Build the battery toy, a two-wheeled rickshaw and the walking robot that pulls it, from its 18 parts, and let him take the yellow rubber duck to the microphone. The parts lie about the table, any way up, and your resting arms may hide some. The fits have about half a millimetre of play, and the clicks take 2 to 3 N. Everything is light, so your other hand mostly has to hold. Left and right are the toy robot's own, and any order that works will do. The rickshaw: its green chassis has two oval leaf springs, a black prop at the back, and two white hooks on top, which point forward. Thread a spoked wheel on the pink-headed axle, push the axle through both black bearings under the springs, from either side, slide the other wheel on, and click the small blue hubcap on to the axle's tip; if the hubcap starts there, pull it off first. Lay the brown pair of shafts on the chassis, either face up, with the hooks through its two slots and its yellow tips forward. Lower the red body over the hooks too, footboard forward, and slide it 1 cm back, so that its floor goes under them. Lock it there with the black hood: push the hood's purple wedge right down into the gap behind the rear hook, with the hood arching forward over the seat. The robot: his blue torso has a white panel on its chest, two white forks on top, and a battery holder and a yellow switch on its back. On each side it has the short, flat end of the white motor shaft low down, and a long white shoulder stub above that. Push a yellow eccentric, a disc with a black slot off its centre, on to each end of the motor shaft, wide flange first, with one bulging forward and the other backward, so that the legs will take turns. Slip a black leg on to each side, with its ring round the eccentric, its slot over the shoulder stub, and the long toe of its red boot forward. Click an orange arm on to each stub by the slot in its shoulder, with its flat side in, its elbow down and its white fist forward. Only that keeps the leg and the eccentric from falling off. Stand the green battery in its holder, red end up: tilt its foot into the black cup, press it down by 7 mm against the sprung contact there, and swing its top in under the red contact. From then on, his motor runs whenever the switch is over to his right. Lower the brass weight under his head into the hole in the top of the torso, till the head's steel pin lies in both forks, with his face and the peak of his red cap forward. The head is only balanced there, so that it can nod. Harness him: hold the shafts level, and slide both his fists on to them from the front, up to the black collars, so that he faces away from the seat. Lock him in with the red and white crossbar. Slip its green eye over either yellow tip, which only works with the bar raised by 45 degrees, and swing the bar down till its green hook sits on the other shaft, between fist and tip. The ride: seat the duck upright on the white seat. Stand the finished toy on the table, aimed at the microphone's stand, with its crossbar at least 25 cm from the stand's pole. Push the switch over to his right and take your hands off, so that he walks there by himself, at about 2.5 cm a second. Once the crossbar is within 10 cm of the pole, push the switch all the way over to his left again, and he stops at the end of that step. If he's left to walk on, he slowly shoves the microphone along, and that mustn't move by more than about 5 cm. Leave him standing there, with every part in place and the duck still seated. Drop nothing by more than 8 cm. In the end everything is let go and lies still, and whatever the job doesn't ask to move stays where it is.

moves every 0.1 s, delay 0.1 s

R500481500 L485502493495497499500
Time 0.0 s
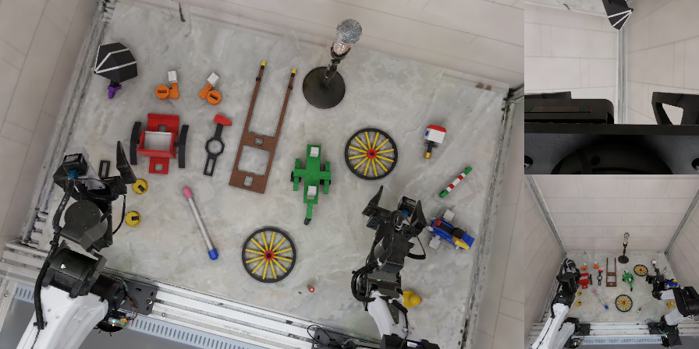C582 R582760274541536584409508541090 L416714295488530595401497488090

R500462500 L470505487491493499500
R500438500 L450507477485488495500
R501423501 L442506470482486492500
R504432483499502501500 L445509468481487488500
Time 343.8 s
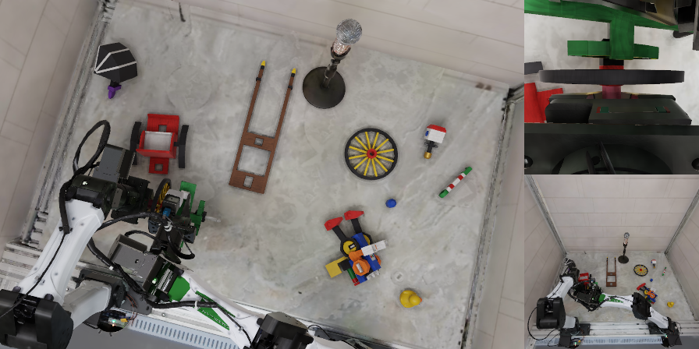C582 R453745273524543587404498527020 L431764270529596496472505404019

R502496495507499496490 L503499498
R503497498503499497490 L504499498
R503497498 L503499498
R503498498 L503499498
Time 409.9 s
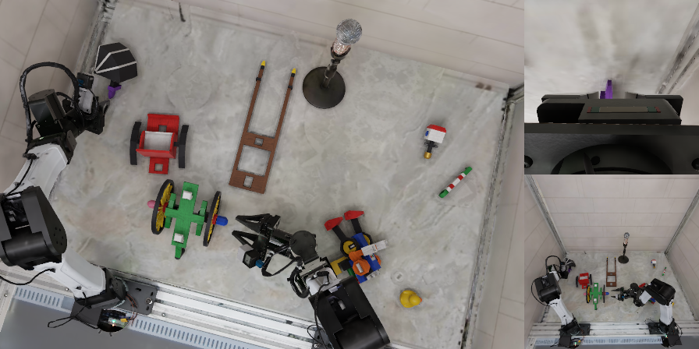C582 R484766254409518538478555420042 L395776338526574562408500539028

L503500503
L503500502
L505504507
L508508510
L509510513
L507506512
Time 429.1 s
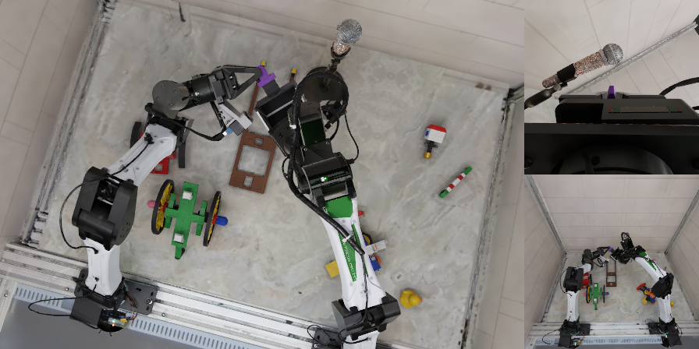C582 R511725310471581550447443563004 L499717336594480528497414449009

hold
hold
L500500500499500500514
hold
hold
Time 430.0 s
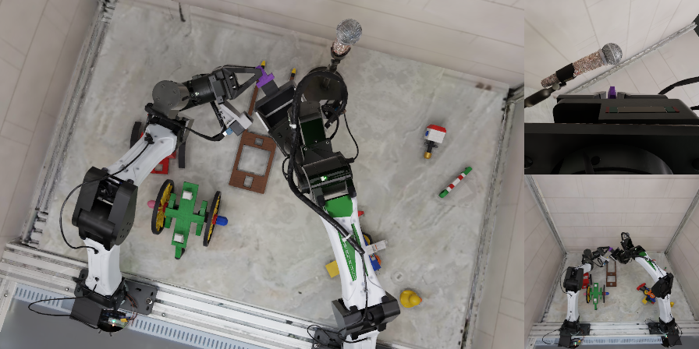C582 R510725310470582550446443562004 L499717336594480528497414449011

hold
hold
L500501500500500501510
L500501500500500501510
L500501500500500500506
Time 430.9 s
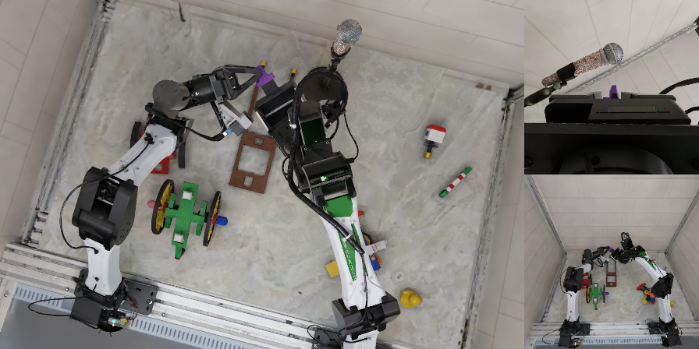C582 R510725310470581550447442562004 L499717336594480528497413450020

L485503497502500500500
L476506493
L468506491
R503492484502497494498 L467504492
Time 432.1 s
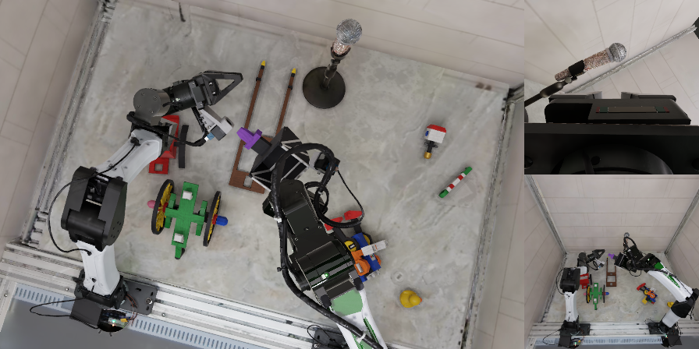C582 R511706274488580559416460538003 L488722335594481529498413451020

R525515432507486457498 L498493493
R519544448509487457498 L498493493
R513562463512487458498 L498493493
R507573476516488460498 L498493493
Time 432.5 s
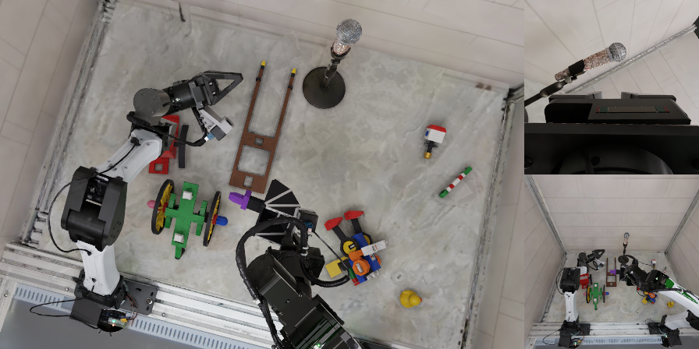C582 R512712250505577564402492517003 L488722334594481529498413451020

R501571484520487464498 L498493494
R496563488524487469498 L499493496
R494558489527486473498 L499495498
R493550490528487477498
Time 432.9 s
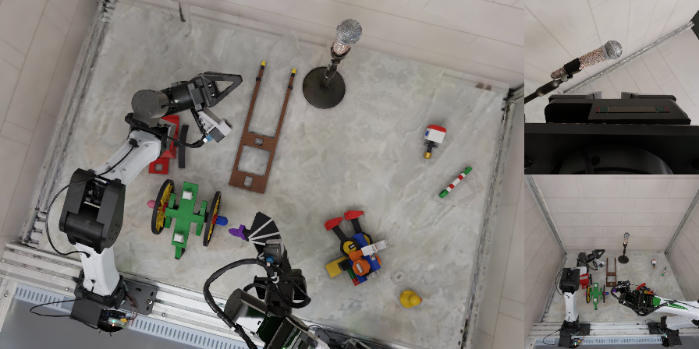C582 R510741240517564575404528498004 L488720333594480528497414449020

R493546492527489479498
R495538497522493485498
R497531500518496490498
R500520503514500496498
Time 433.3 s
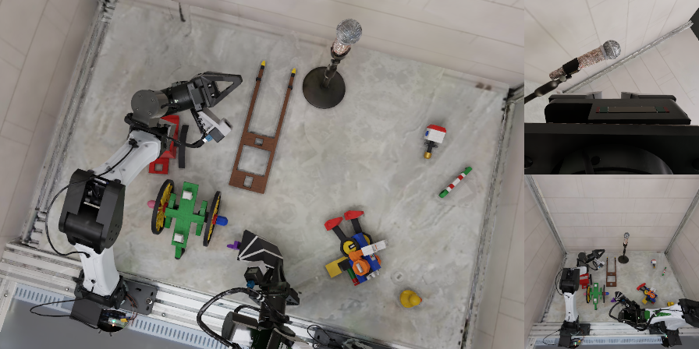C582 R507761234516546587413548490004 L488720333594480527497414449020

R502515503511501498498
R505507502508501498498
R508503500506501496498
R509500499505501495498
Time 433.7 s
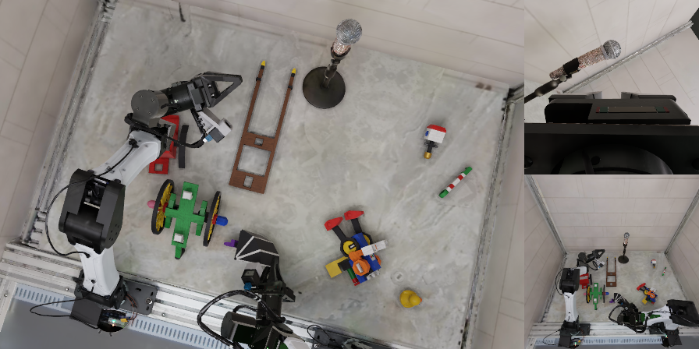C582 R505766235514540591412547493004 L488720333594480527497414449020

R511501499504501494498
R512502498503501492498
R513503498502501492498
R514503498502502491498
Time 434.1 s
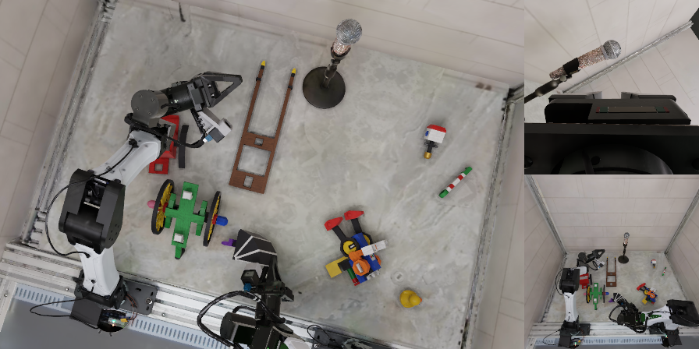C582 R504765235513539591411545494004 L487720333594480527497414449020

R514503498502502492498
R514503498502502492498
R514503498502501492498
R514503498502502492498
R514503498502502492498
R514503498502502492498
R514503498502502492498
R514503498502502492498
R514503498502502492498
R514503498502502492498
R513503497502501492498
R510502498501501494498
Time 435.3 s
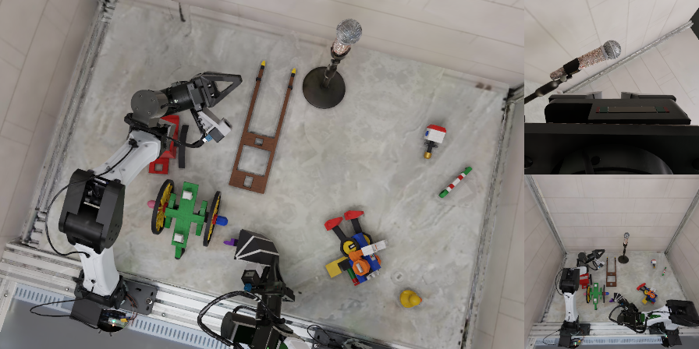C582 R505766235515537592412548495004 L487720333594480527497414449020

R505501498501500497498
R502500499
hold
hold
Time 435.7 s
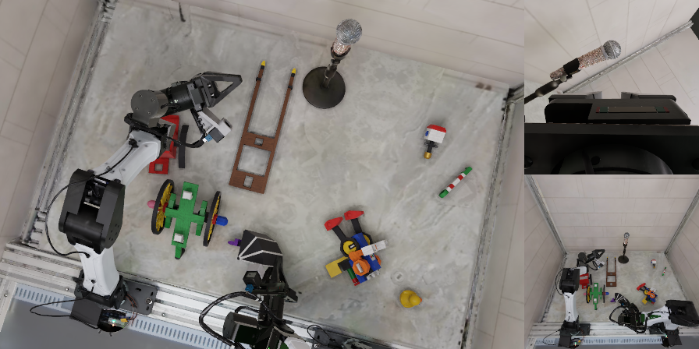C582 R507766235517536592414551496004 L487720333594480527497414449020

hold
hold
hold
hold
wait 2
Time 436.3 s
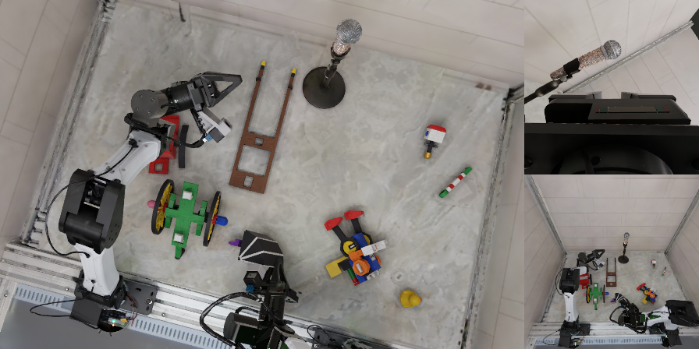C582 R507766235517536592414551496004 L487720333594481527497414449020

R499503500500501500498
R499506501
R498508501500502500498
R497505501501502502498
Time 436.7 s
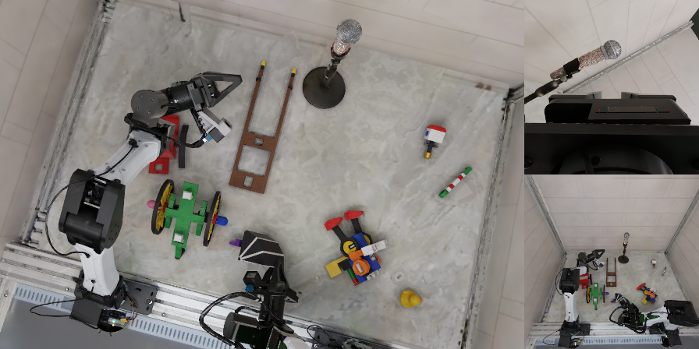C582 R507768235518536592415553496004 L487720333594481527497414449020

R496503501501502503498
R496503501500502503498
R496503502
R496503501
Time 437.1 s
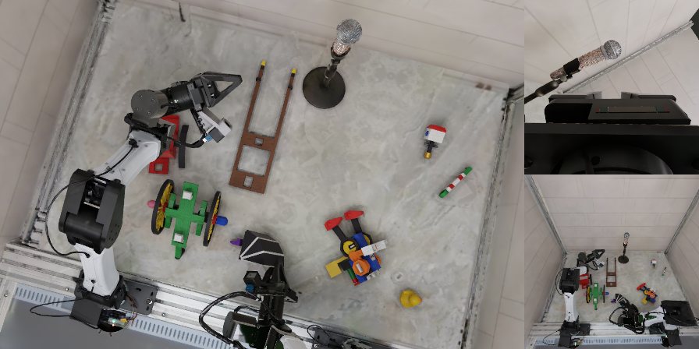C582 R507769235519534592415552498003 L487720333594481527497414449020

R496503501
R496502501
R497502501499500501514
R497502501499500501508
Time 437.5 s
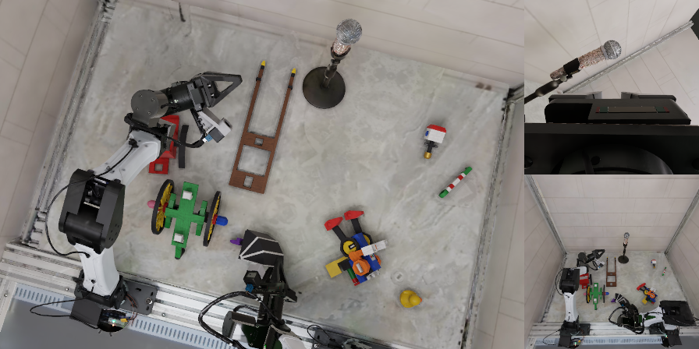C582 R507770235519534592414552499004 L487720333594481527497414449020

R497502501499500501505
R497502500
R497502500
R498501500
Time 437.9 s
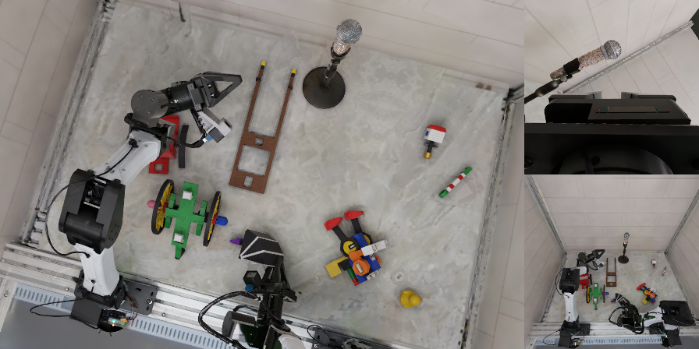C582 R507770235519534592414552499011 L487720333594481527497414449020

R498501501
R497501500498500501511
R497501500498500501511
R498501500498500501507
R497501501
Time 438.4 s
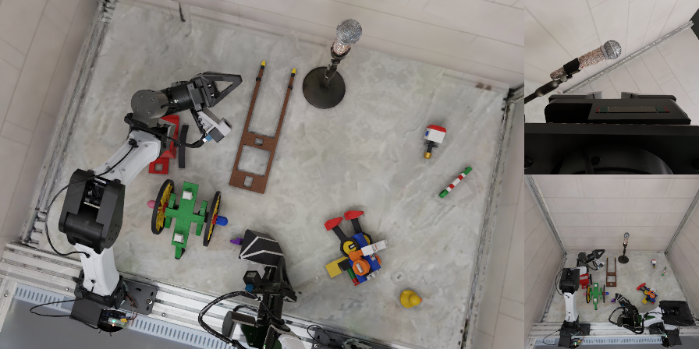C582 R507770235519534592414552499021 L487720333594481527497414449020

R497501500
R497501500
R497501500
R497501501
R498501501
R497501501
R497501500
R497501501
R497501501
R497501501
R497500501
R497501501
R497501500
R498501500
R498501500
R498501500
R498501500
R498501500
R498501500
R498501500
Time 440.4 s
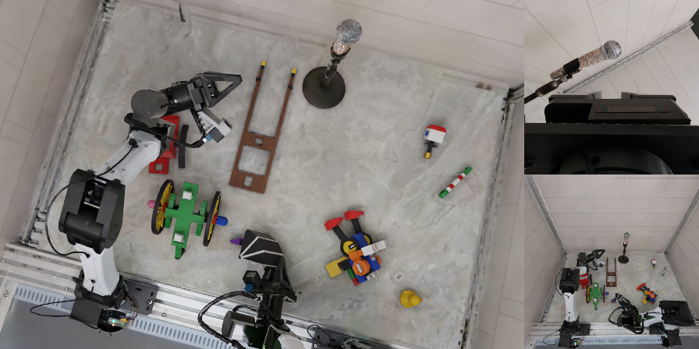C582 R507770235519534592415552499022 L487720333594481527497414449020

hold
hold
hold
hold
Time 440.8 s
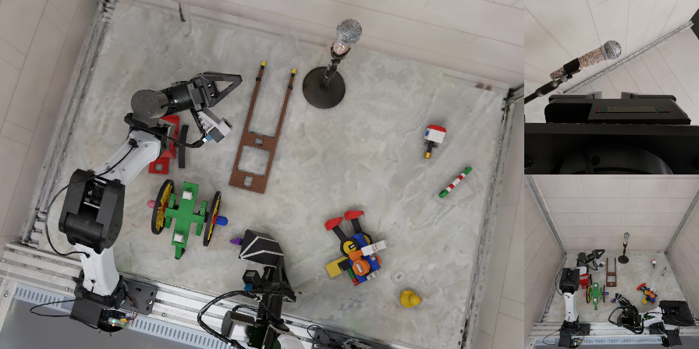C582 R507770235519536592414551498022 L487720333594481527497414449020

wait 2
R499496494 L501510497490501502500
R498494487501500499500 L501520494480502504500
R498492480 L502530490469503507507
R500490476 L504534488462503508507
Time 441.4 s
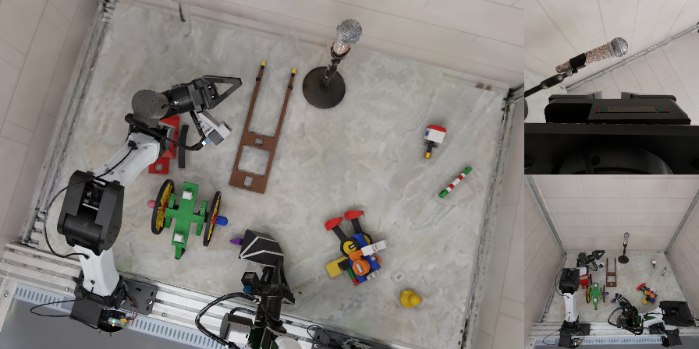C582 R505770233518536591414550497022 L487724332595486529499409458022

R505491478502502497500 L505537487457504509507
R508491482502503496500 L506541486454504509500
R512495489502503495500 L506546485452503510506
R513497495503502494500 L507549482451503510500
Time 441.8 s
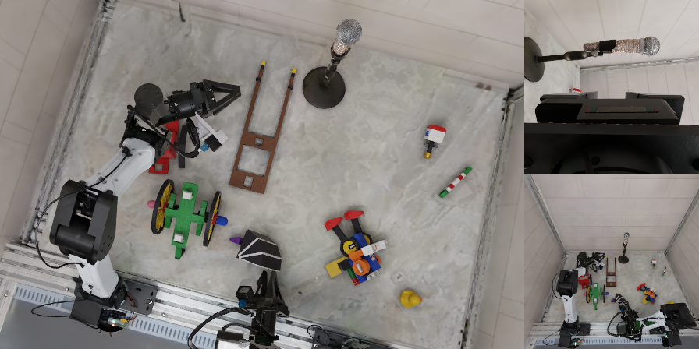C582 R502767226516538591412547496022 L486732330595505530507400494031

R511499498503501494500 L507548480451503511506
R508499500503500495500 L507545480451503510500
R506499500502500495500 L507540481452502510505
R505499500502499495500 L507540480452502510500
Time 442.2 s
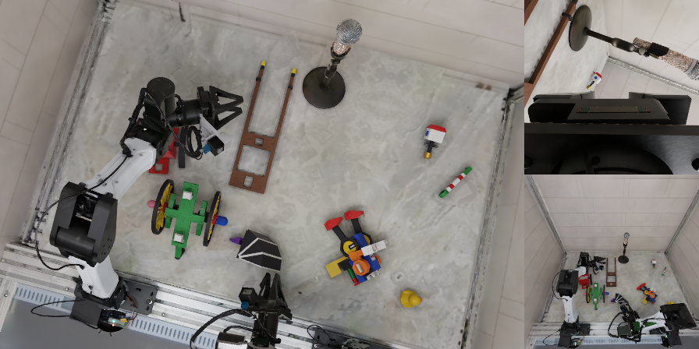C582 R504766225518538591412548498022 L487745326593527523517409538038

R505499500503499495500 L507546478451502511506
R504499500503499496500 L507555476449502512500
R504499500503499496500 L506559474447501512506
R504499500503499495500 L506558472447501512500
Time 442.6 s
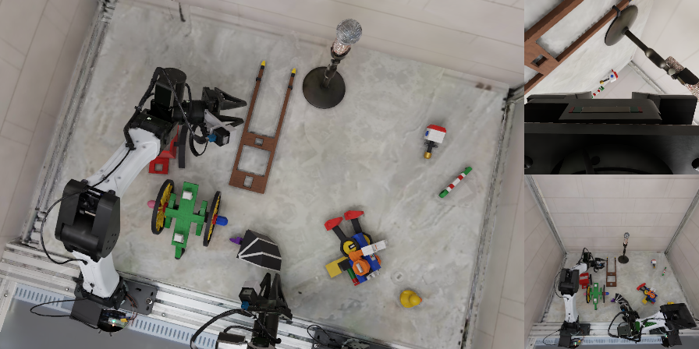C582 R504766225519538591412548498022 L488754323589543511524433570045

R504499500503499495500 L506552471449500512505
R504499500503499495500 L506547471451500511500
R504499500502499495500 L509541471457500509500
R504499500502499495500 L512537472463500507500
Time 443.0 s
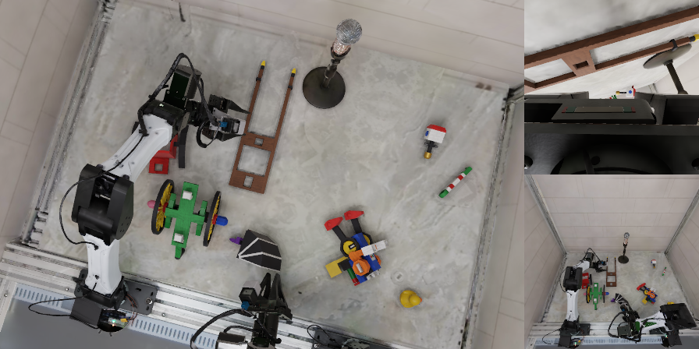C582 R504766225519537591412548498022 L489767320583555493527471592050

R504499500502499496500 L517530474473501503500
R503499500502499496500 L521523478481502500500
R503499500502499496500 L517514484488502498500
R503499500502499496500 L513509490491502497500
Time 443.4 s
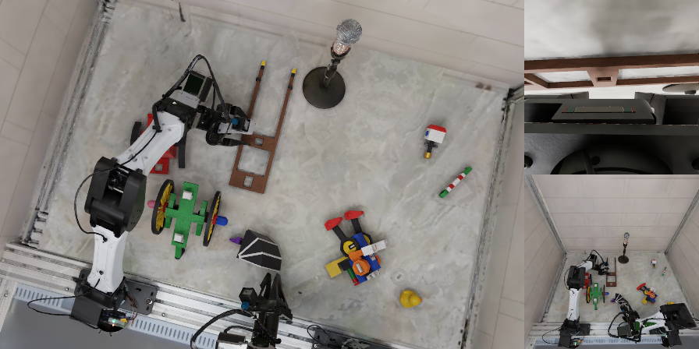C582 R504766225519537591412548498022 L492775315580558482527492596050

R503499500502499496500 L509506494493501497500
R503499501502499496500 L508506495494502496500
R503500501502499497500 L507506495495502496500
R503500500502499497500 L506506495495502496500
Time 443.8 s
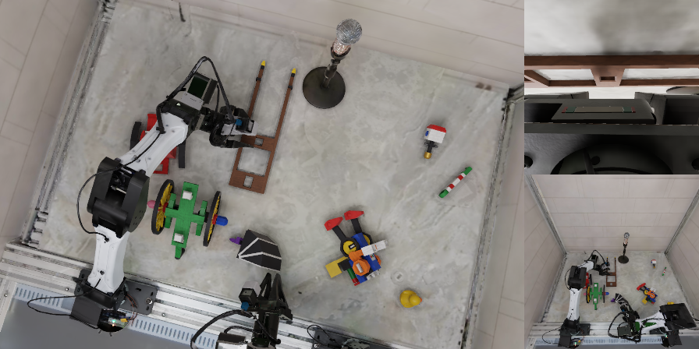C582 R504766225519536591413549498022 L494775314579558481527495596050

R503500500 L506506495495502496500
R503501500 L507507494495502496500
R503501500 L507507494495502496500
R503502500 L507507494495503496500
